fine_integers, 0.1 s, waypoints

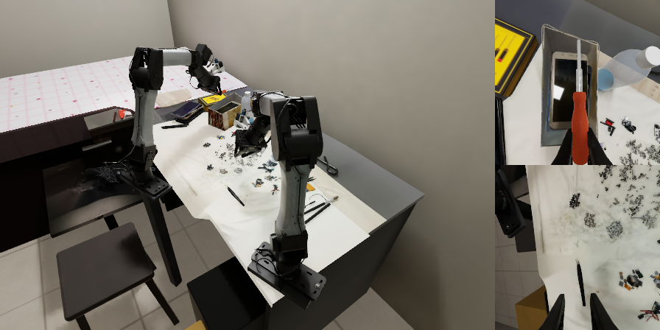R 203 8 152, -15 48 -87, 83 -42 -37, 28. L 510 377 165, 58 -13 -80, 1 -99 17, 15. Camera -391 -467 717, 62 47 -63, 60 -80 0
20252,845,15230,-22849,-13017,-1520,2775,51014,37676,16513,28430,838,9064,1501

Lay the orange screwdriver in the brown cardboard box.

15073,-1688,9957,-24763,-17965,-841,2830,53150,38628,8004,30082,-119,9011,0
